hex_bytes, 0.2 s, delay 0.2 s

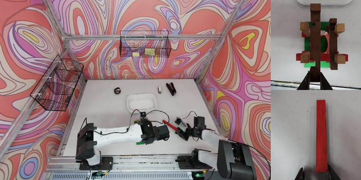R 309 871 329, -51 77 38, 62 3 79, 34. L 47 718 266, -4 88 47, 100 0 9, 15. Camera 885, 0 77 64, 100 0 0

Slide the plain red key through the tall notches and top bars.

8027F97FE8008008009C5800800800800800800FFF
